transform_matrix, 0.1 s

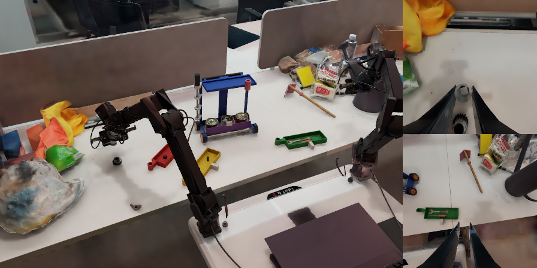R 214 -380 226, 56 -6 -82, -11 -99 0, 17. L 508 486 59, 64 4 -76, 7 -100 0, 27. Camera -663 619 930, 73 -32 -60, -40 -92 0
right matrix: 0.817 -0.115 0.564 0.214 -0.096 -0.993 -0.063 -0.380 0.568 -0.002 -0.823 0.226; gripper: 0.017
left matrix: 0.763 0.069 0.643 0.508 0.055 -0.998 0.041 0.486 0.644 0.004 -0.765 0.059; gripper: 0.027

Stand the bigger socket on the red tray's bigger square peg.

right matrix: 0.817 -0.115 0.565 0.214 -0.096 -0.993 -0.064 -0.380 0.569 -0.002 -0.823 0.225; gripper: 0.016
left matrix: 0.763 0.127 0.634 0.487 0.105 -0.992 0.071 0.457 0.638 0.012 -0.770 0.076; gripper: 0.011
